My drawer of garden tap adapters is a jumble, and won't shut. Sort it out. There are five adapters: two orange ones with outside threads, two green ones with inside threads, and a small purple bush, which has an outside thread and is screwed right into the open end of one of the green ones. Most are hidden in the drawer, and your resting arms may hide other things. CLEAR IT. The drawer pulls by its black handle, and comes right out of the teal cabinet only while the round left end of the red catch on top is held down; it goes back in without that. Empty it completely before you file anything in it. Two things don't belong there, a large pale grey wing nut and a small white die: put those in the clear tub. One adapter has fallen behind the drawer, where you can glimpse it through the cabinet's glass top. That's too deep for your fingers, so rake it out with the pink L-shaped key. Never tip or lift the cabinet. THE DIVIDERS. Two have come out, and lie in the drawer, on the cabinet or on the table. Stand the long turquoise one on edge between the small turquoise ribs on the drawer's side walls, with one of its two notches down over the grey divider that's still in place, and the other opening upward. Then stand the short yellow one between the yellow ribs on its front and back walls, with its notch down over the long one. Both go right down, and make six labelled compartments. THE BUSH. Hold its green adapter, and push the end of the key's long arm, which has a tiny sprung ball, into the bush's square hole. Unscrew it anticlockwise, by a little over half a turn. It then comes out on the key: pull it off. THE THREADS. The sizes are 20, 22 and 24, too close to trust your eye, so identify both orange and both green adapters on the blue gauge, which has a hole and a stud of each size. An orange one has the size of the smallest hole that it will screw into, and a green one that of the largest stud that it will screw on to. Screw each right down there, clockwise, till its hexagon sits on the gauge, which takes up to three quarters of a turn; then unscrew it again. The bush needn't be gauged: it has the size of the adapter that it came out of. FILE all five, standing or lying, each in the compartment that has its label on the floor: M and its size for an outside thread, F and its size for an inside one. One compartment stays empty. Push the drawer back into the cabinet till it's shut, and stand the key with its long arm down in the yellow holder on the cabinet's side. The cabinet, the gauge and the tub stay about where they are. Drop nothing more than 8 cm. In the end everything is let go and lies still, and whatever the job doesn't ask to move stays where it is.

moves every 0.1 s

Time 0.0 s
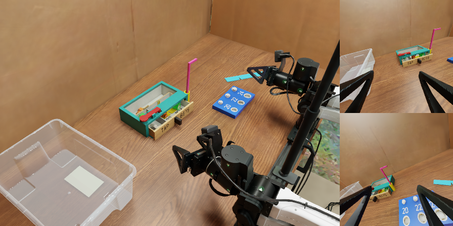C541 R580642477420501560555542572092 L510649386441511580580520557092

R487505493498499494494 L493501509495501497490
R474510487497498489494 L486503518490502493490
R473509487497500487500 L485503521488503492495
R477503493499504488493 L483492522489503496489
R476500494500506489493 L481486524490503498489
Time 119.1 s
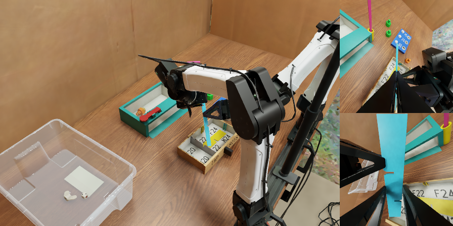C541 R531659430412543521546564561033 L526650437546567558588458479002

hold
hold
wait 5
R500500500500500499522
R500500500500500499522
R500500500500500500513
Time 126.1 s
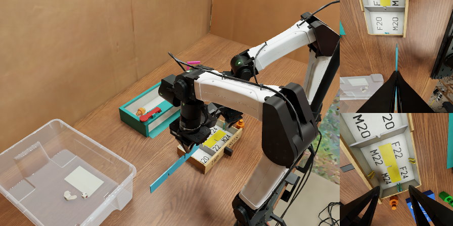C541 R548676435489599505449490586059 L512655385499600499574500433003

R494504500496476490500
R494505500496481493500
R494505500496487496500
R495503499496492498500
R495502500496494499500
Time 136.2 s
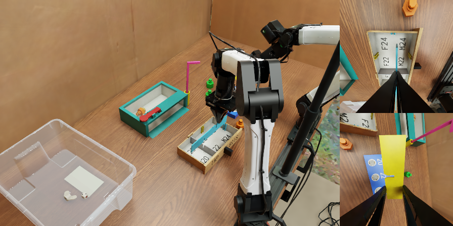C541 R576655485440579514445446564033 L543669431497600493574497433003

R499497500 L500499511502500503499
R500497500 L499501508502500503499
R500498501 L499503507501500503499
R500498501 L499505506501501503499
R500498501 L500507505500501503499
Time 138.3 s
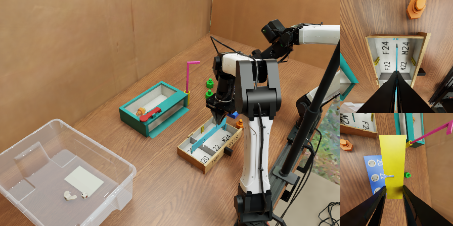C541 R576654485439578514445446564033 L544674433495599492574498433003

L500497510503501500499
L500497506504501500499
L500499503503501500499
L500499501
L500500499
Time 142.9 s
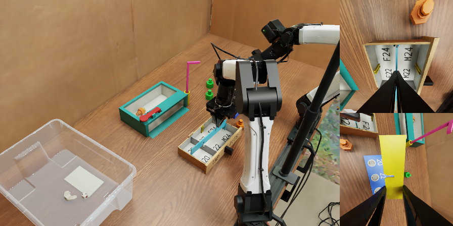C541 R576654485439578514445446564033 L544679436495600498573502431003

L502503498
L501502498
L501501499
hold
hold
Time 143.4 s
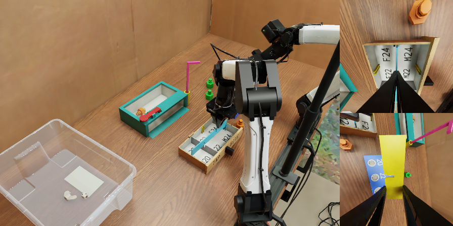C541 R576654485439578514445446564033 L545680436497600498573501431003

hold
L500504499501499499499
L500507499502499498499
L499507499502500497499
L499506499
L499509499
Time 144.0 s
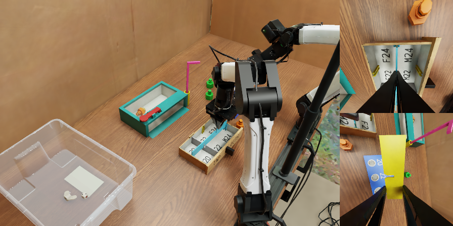C541 R576654485439578514445446564033 L545681435499600500573501432003

L499513499501500499499
L499514499
L499517499
L499519499
L499519499
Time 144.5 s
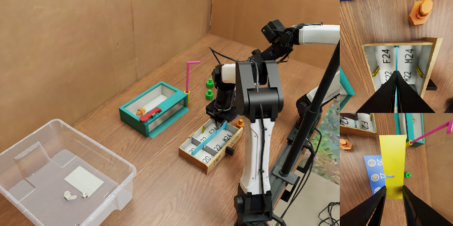C541 R576654485439578514445446564033 L545681435499600503573503432003

L499517499
L499516499497500499499
L499516499497500499499
L499516499497500499499
L499516499
L499516498497500499499
L499516498497500499499
L499516498497500499499
L499512498498500498499
L499509498499500497499
L499509498
L499510498
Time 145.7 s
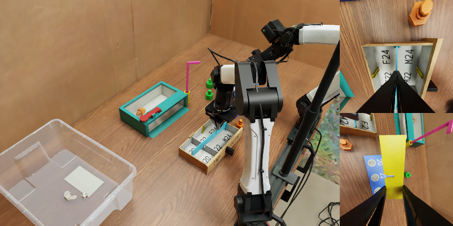C541 R576654485439578514445446564033 L545682435501600504573502432003

L499511498
L499513498
L499516498497500501499
L499515498497500501499
L499515498
L498515498
L499515498497500501499
L499515498497500501499
L499515498497500501499
L499515498497500501499
L499514498497500501499
L499514498497500501499
L499504502498500500499
L499493506498500499499
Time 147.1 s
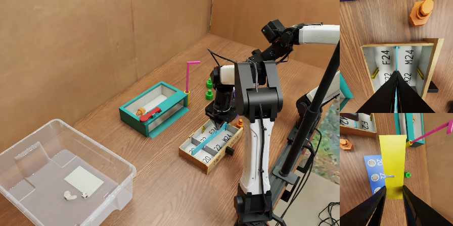C541 R576654485439578514445446564033 L545682436501600504573502432003

L499490505
L499488507
L498490505
L498490504
L499490504
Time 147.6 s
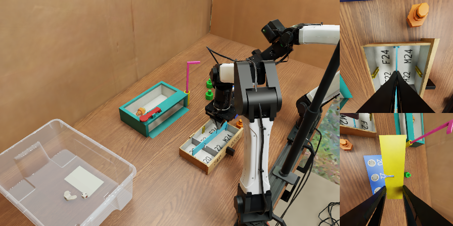C541 R576654485439578514445446564033 L545681435503600502573499432003

L499490503501498502499
L499491503501497502499
L500492503501496502499
L499492503501497502499
L499492503501497502499
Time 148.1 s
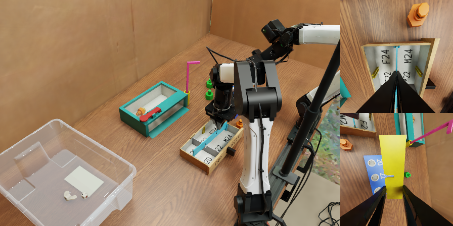C541 R576654485439578514445446564033 L545681435503600501574498433003

L499492503501498502499
L499492503
L499492503
L498492504
L497492505502499502499
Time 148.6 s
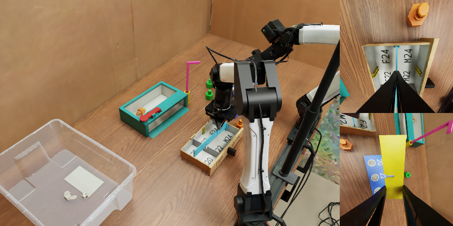C541 R576654485439578514445446564033 L545681435504600500575498434003

L497493505502500502499
L497495504
L497496504
L497497502
L498497502
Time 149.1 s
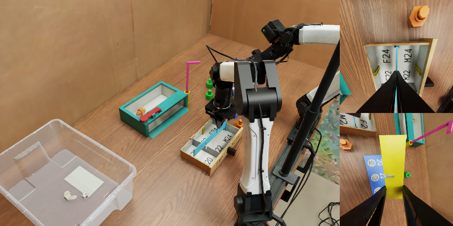C541 R576654485439578514445446564033 L545680435503600501576498435003

L499498501
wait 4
L500500500500499500499
L501500500500498500499
L501500499500497500499
L501500499500496499499
L502501498500496499499
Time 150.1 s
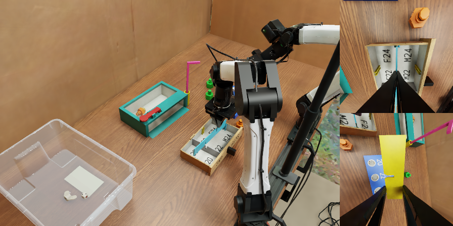C541 R576654485439578514445446564033 L545679435502600502576499435003

L501504498500496499499
L501504498500497500499
L501505497
L502505496
L502506495
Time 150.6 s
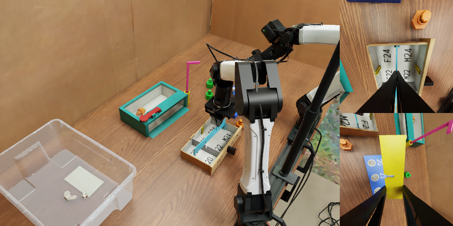C541 R576654485439578514445446564033 L544678436502600503578501437003

L502506495
L502506495
L502506495498498499499
L502505495
L502504496
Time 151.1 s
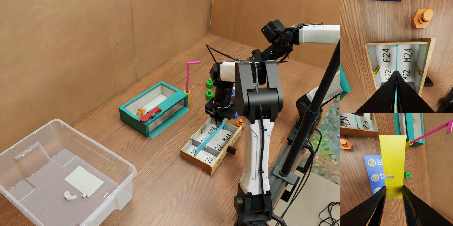C541 R576654485439578514445446564033 L544679435502600503579501438003

L502503497
L502503497
L502503497
L502503498
L501502498
L501502498
L501502498
L501502498
L501502498
L501502499
L501502499
L501502499
L501502500
L501502500
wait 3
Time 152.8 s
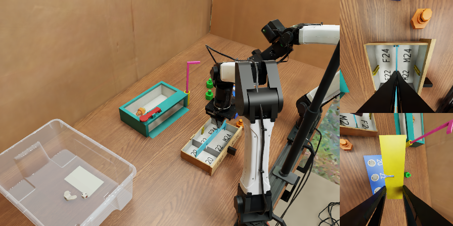C541 R576654486439578514445446564033 L545679435502600503579500439003

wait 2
L500502501501500499499
L501504501501499498499
L501506500502499498499
L501508500502498497499
L502508499503499496499
L502508499503499496499
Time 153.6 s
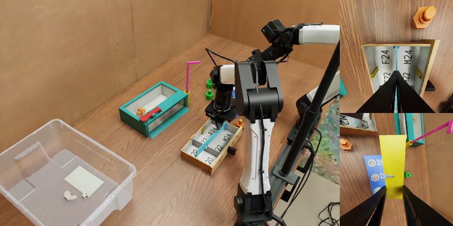C541 R576654486439578514445446564033 L545682435503600505579501439003

L502508498503499496499
L502510498502499495499
L502513498501499495499
L502516498500499495499
L500500500500500500499
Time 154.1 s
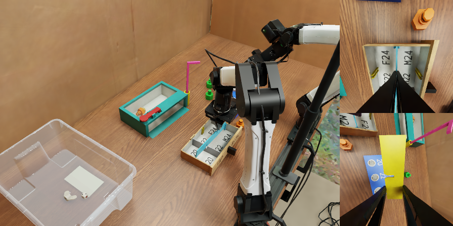C541 R576654486439578514445446564033 L545682435504600508580502439002

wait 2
L498500501
L498498501500499499499
L498496502500498498499
L498494503500498497499
L499493503501498496499
L498493506502499497499
L498493508503499498499
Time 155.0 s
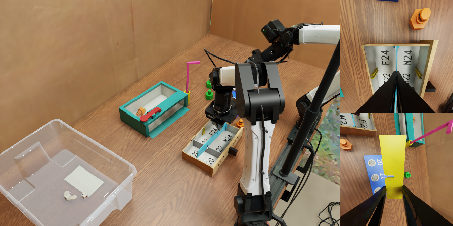C541 R576654486439578514445446564033 L546682434506600507580499440003

L498493508503499498499
L498493508503499498499
L498493507503499498499
L498493508503499498499
L498493508503499498499
L498493507503499498499
L499494506
L500496505
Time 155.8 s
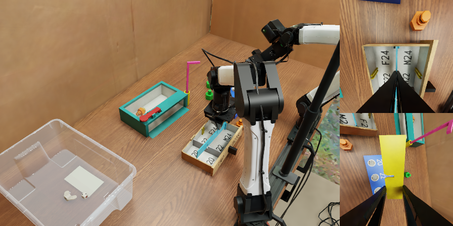C541 R576654486439578514445446564033 L545681434508599507580498441003

L500496504
L500497504
L500497504
L500498503
L500498502
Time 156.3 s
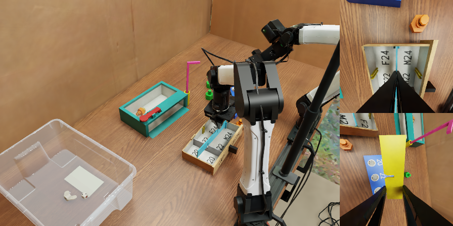C541 R576654486439578514445446564033 L546680435509599508581497441003

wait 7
L498499501
hold
L499501501499500502499
L499503502498500503499
L498505502497499503499
L498508501496499504499
L498509498495499504499
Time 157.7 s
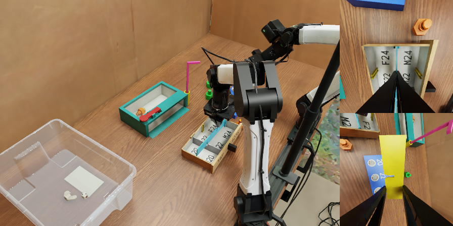C541 R576654486439578514445446564033 L545680437508599509581499441003

L499507496496499503499
L499505495496499502499
L499505495496499502499
L499505495496499502499
L499505495496500502499
L499504496497500502499
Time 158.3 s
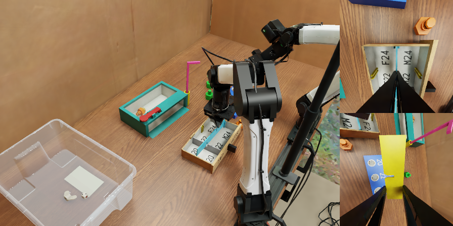C541 R576654486439578514445446564033 L545681437507599508581499441003

L499503497
L500502498
hold
hold
L500501499500500500523
L500501499500500500523
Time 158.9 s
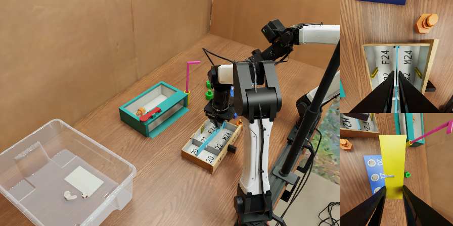C541 R576654486439578514445446564033 L545682437505600506581499442017

L501501499500500500514
L501501498
L501501499
L501501498
L501501498
L501501498
L501501498
L501501498
L501501498
L501501498
L501501498
L501501498
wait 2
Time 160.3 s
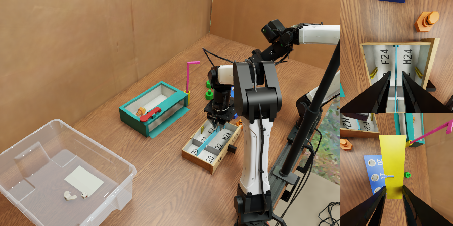C541 R576654486439578514445446564033 L545682436505600506581499442024

hold
hold
L494495489498500501500
L488491477497500502500
L482488471496500504500
L477484474498501505500
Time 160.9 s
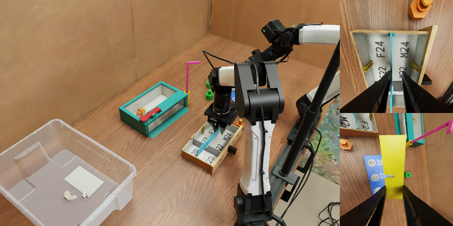C541 R576654486439578514445446564033 L544681429505600501581497442024

L472485474497501506500
L471487474496501507500
L472488475496501507500
L473488478497502507500
L477490484498502506500
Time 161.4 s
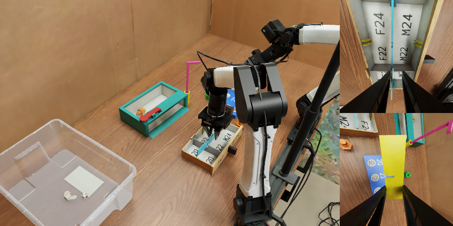C541 R576654486439578514445446564033 L536677419500600494582497442024

L479491486499502506500
L481492487498502505500
L482492487498501505500
L483493490499501504500
L485493490499501504500
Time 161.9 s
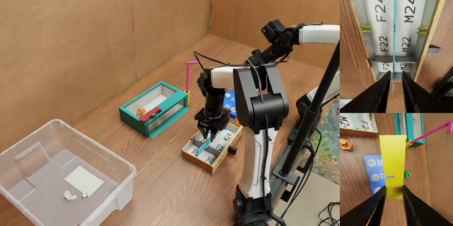C541 R576654486439578514445446564033 L532676415496600491581498442024

L487494492499501504500
L488497494500501503500
L489501495500501503500
L489503494499501503500
L489501497500501503500
